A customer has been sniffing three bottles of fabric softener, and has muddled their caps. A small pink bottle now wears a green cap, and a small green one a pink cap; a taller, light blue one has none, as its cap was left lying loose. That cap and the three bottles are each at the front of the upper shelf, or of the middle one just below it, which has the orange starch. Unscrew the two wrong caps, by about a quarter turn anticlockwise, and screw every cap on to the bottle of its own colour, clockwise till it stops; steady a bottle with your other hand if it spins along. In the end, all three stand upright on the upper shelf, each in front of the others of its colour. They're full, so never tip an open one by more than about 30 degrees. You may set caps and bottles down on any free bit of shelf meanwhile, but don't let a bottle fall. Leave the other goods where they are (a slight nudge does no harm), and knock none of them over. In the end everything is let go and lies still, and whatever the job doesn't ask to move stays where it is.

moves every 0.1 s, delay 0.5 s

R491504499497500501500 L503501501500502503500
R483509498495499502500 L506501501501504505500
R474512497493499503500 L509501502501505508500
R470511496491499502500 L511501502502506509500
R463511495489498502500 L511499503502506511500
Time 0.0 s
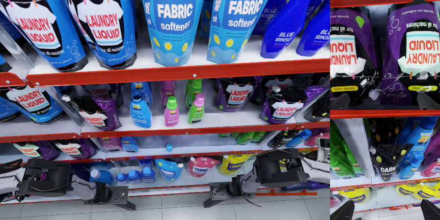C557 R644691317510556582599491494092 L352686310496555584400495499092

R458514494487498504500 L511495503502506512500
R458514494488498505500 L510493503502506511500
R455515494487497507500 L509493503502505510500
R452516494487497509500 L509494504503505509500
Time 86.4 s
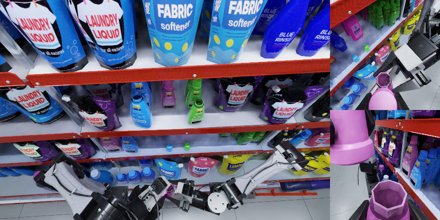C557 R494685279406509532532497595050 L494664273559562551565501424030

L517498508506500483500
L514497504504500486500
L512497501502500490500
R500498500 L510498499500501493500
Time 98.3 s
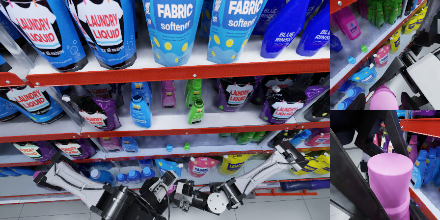C557 R494685279406509533532496595050 L500674279559563551566499425049

L501499500501501502500
L502497501503501503500
L502497501503501503495
L500499501503501502495
L499500502502500502494
L498500502502500501494
L499500502502500501494
L499500502501500501494
L499500502501500501494
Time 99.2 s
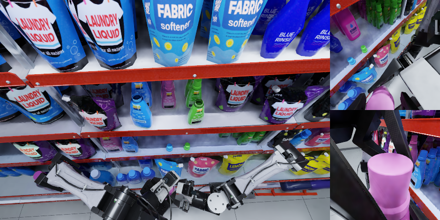C557 R494685279406509532532496595050 L501673279558563551565501424045

L499500502501500501494
L500500501501500500494
L500500501500500500494
L500500500500500500494
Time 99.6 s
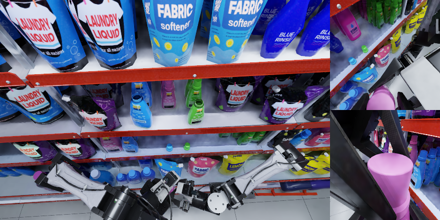C557 R494685279406509532532496595050 L501673279558563551565502424037

L500500500500500500495
L500500500500500500495
L500500500500500500507
hold
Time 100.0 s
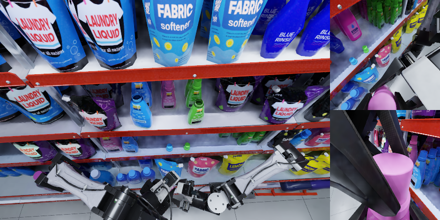C557 R494685279406509532532496595050 L501673279558563552565503424031

hold
hold
R499499500500494500490 L501500500500507500500
R499499499500488500490 L501501499500515500500
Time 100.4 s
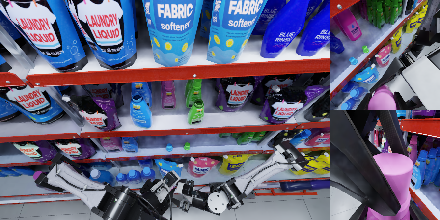C557 R494685279406509532532496595050 L501673279558563552565503424030

R499500496500482500490 L500501498499521500500
R499499494500479500490 L500501497496525499500
R499500491500477500490 L501501494496528500500
R499502488501475499490 L501503491497530501500
R499503486501474499490 L500504489497532502500
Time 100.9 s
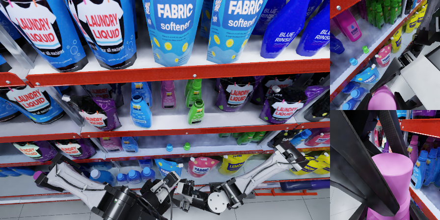C557 R494685279405509529528496596050 L501673279559563551561506421030

R500502485501473499490 L500503487497533502500
R501501483501473499490 L501502485497533501500
R502500481500471499490 L502501483497534500500
R502501479500470499490 L502502481497535499500
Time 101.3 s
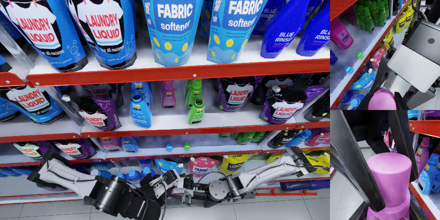C557 R494685280401508513512497599050 L501673282569562538545505411030

R503499479499469499490 L502501481497536498500
R502498478499469499490 L501500480497536498500
R503494477500468501490 L501498479496537497500
R503491476500468502490 L501494479496537496500
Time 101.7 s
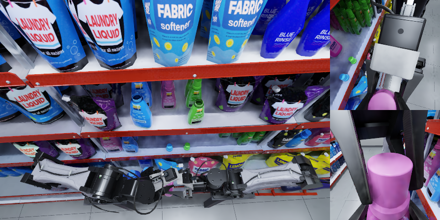C557 R494685281401509494494495600050 L500674283573565520523505403031

R503489476500467503490 L501493479496537495500
R504488476500472503490 L503491477497531494500
R505485476501477505490 L504488477497524493500
R506482479501483506490 L506483479497518491500
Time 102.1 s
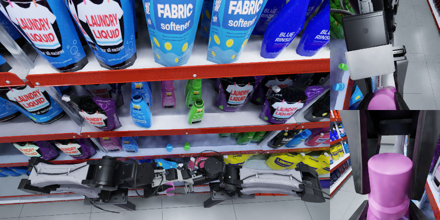C557 R494687281404512475475496597050 L500676283573568501498504400031

R504481484501487506490 L505483484497513492500
R503483487501489506490 L504485487496510493519
R502484488501490505490 L504486489496508493519
R501487492501493504490 L503488491496506494512
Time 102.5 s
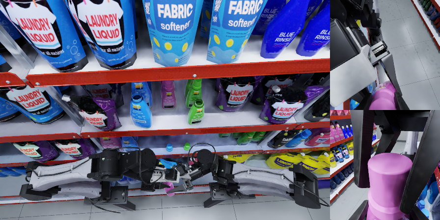C557 R494690279410514459459500591050 L499678282570570485477502403031

R498491498501498503490 L503490492496504495500
R497495501 L502492494497502496500
R497498503 L502494497498501497500
R498501503 L496489501
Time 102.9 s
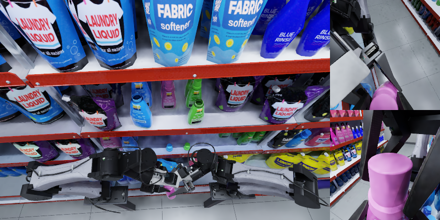C557 R496687275414512451450498587050 L500676280570568480470503405048

R498502502 L490487503
R498502502 L486484505
R499502502 L485490502
R499502502 L484497500500500503500
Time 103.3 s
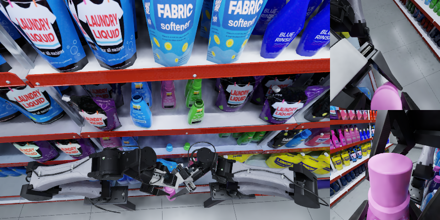C557 R496685274415509448447495585050 L501675278571566475466501406049

R499502502 L484502500499500505500
R499502502 L483503501499500506500
R499502502 L483501501500500505500
L483501500500500505500
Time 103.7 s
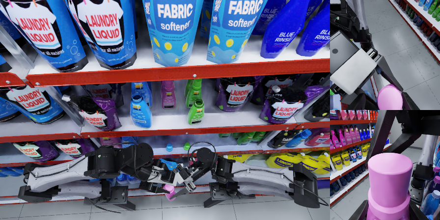C557 R496685274415509448447495585050 L500669280575561476467503406049

L483501500500500505500
L485502500499500505500
L487504500499500505500
L489506499499500505500
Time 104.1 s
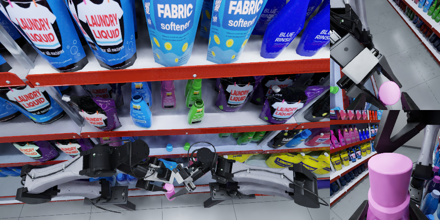C557 R495685275415509449448495585050 L498667281575562475467502406049

L490507498499500505500
L491506498500500505500
L491506498500500504500
L492505499500499504500
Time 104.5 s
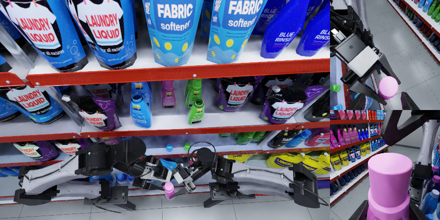C557 R495685275415510449448495585050 L496666281575561475467503406049

L495504499
L497504500
L500502501
L501501502
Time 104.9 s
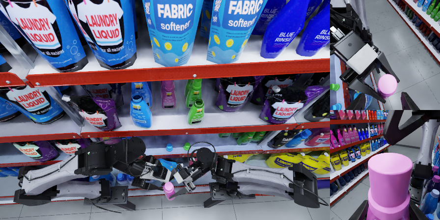C557 R495685275415510449448495585050 L495666281574563475466501406049

L501500502
L501500502
L501500502
hold
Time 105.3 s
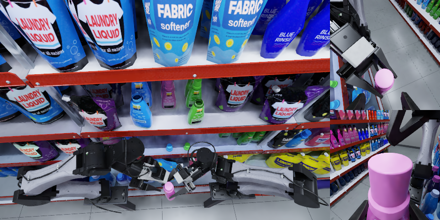C557 R495685275415510449448495585050 L493667280572564474466500406049

hold
hold
hold
hold
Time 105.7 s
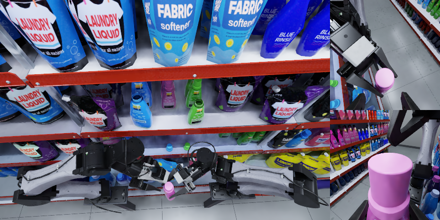C557 R495685275415510449448495585050 L493667281572565475467501406049

R504503503499503499490
R506506506499506498490
R510509511499511498490
R513510516499515498490
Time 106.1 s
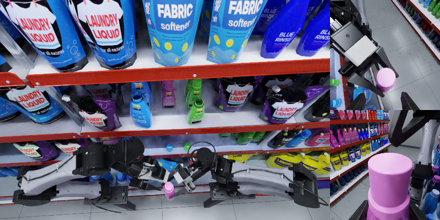C557 R495685275415510449448496585050 L493667281572565476468501405049

R515512524499520497490
R515514531498525496490
R513512535497528495490
R511509538497530495490
R508501540497531495490
R507496542497532495490
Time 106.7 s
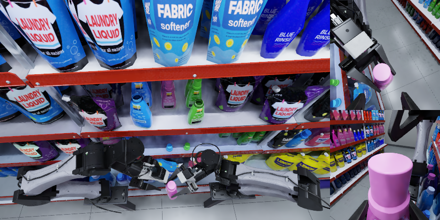C557 R498686277410508458457495590050 L493667281572565476468501405049

R507486541497532495490 L496504505500497500500
R507471539498532497490 L492509510501494500500
R506469528500523499490 L492509510501494500500
R507464526500523500490 L488515516502491501500
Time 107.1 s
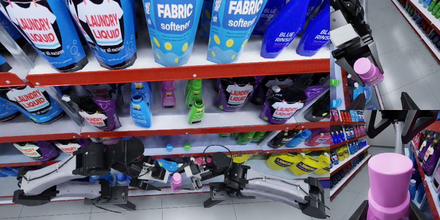C557 R502685286402507482481495598050 L493667281572565476468501405049

R508465527500524499490 L487519523502488502500
R508469521500520499490 L489519522502489502500
R508465523500521500490 L490524526503486502500
R508468525500522498490 L490528531503483502500
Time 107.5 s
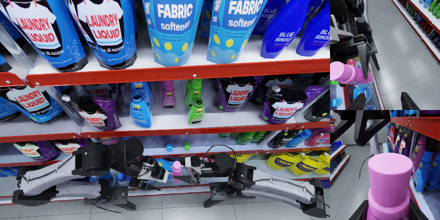C557 R502680296401511508508498600050 L491668281573565477469501405049

R507472521500520498490 L492528530503483502500
R509468521500520499490 L496528533503482501500
R511467521500521499490 L500529535504482500500
R511466521500521499490 L501531536504481501500
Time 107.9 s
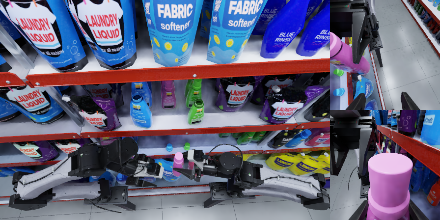C557 R503670301404510525525498597050 L488671286573566485478502403049

R512464521500521500490 L504532537504481501500
R514466522500522500490 L508531536504481500500
R515465523501523499490 L510535538504480500500
R514475518501518499490 L509525530504484499500
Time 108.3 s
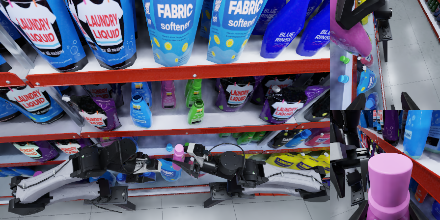C557 R504661305409512540540497592050 L484681293571570497493503400049

R515476518501518499490 L511527530504484499500
R516478519500519498490 L513529531504484499500
R516471519500520498490 L515538533503482500500
R513477516500516499490 L512530527502486500500
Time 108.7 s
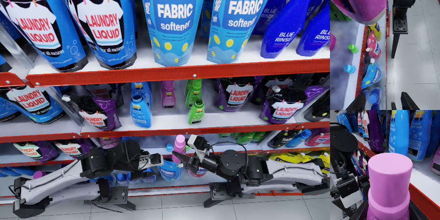C557 R504650310417511554555498584050 L485691301568573509509505400049

R513483515500517498490 L513527528503485498500
R512487515499518496490 L515525530504484496500
R512481515499520497490 L517534533503481498500
R512484513499516498490 L512528526502485499500
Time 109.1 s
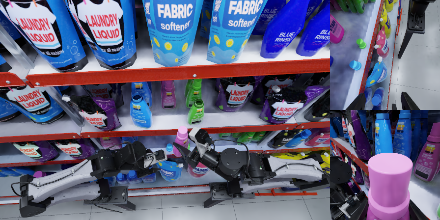C557 R506642314426510567567498574050 L488701307564574519522506403049

R510490511500518497490 L512524529503483497500
R507494510499519495490 L513522533504481495500
R505489510500520496490 L513527535503480496500
R500490511501523497490 L513529538503479496500
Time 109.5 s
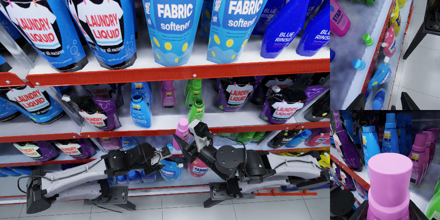C557 R506635318436511576577499564050 L492710314559576527534507406049

R497495511502524496490 L514525542504477494500
R499496510503522496490 L511519540504478494500
R501498516504517496490 L513515543505476493500
R506498523504514496490 L516508546505475491500
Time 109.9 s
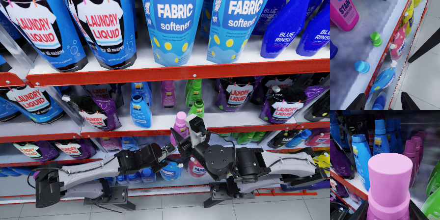C557 R504631320448513584585500552050 L496718320555576536547507412049

R509495522504511498490 L516502542506478491500
R506495529503509497490 L518498544506476490500
R500498533503505496490 L520497545507474490500
R499501526502503495490 L515497538506479492500
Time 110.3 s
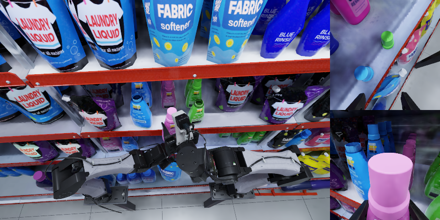C557 R498631323463514592593499538050 L500727328548576545562507422049

R494503524502500495490 L514498536505477493500
R490505522501498494490 L513498534505475493500
R489507525501498494490 L519500532505471493500
R490509526501498494490 L516506524504469495500
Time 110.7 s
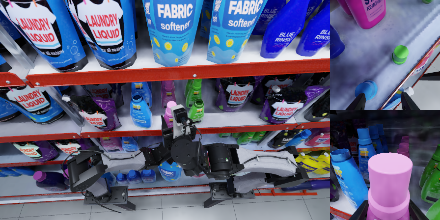C557 R499629331471511595596501529050 L508730337542572555576505435049

R491515516501497494490 L510511507503469499500
R493521509500497495490 L507515492502470501500
R495524503500497495490 L497517482502474504500
R498520502501498497490 L488518480502478507500
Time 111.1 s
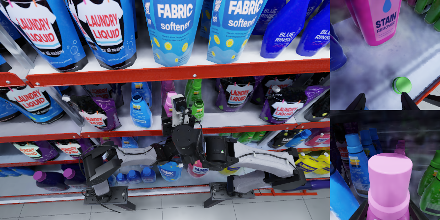C557 R499629340474510596597501526050 L518728347537566566588498453049

R503513502 L480518483502482509500
R507504501 L478516491503486510500
R509498501 L478514493503490510500
R511496500 L479512494503492510500
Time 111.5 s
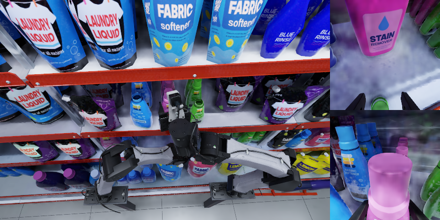C557 R496635343472512595596498528050 L529728345525563573596491475049

R511498500 L482511494503494509500
R510499501 L484510494503495509500
R509501501 L484511495503495510500
R509503501 L485511495503496510500
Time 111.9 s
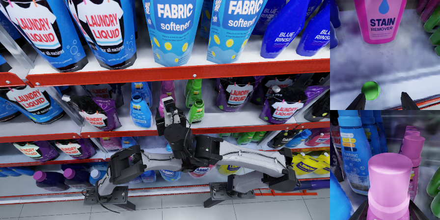C557 R494641344472513595596496529050 L529730339516564575599492486049

R508505501 L485511495504496510500
R508505501500500496490 L484510497504496510500
R507505501500500495490 L485509501504497509500
R507505501500500495490 L485508504504497509500
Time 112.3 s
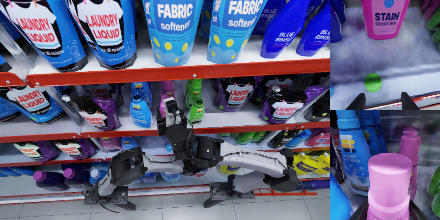C557 R494641344471511595596499529050 L528731336513564576599493489049

R507505501500500495490 L485508505504497509500
R507505501500500495490 L485508505503498509500
R507505501500500495490 L485508504503498509500
R507505501500500495490 L487508504503498508500
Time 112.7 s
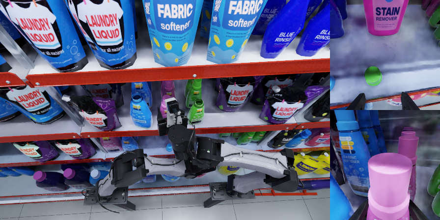C557 R495641344471510595596500529050 L528732334512564576599493490049

R505505501500501495490 L490506503502499506500
R503505501499500496490 L493503502501499504500
R501505500499500496490 L496501502
R501505500499500497490 L498500501
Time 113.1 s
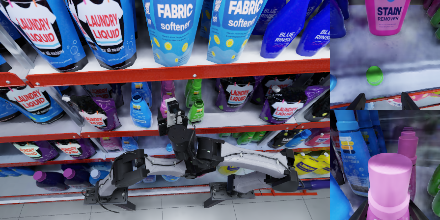C557 R495641344471510595596500529050 L527732334509564577600496491049

R501505500499500497490
R500505500
R500504500
R499504500
